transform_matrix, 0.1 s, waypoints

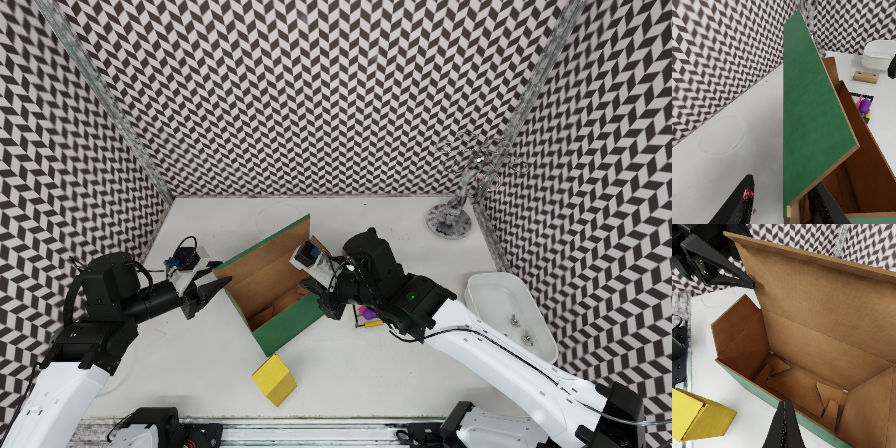R 242 11 260, 32 80 -50, 93 -37 1, 0. L 269 189 260, 63 -70 -35, -77 -61 -16, 38. Camera -42 -53 797, 64 0 -77, 0 -100 -1
right matrix: 0.178 0.930 0.321 0.242 0.470 -0.367 0.803 0.011 0.865 0.008 -0.502 0.260; gripper: 0.000
left matrix: 0.098 -0.773 0.627 0.269 -0.369 -0.613 -0.698 0.189 0.924 -0.162 -0.345 0.260; gripper: 0.038

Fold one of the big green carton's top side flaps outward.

right matrix: 0.178 0.930 0.322 0.242 0.472 -0.368 0.802 0.011 0.864 0.009 -0.504 0.260
left matrix: 0.016 -0.786 0.618 0.267 -0.350 -0.584 -0.733 0.182 0.937 -0.204 -0.284 0.274
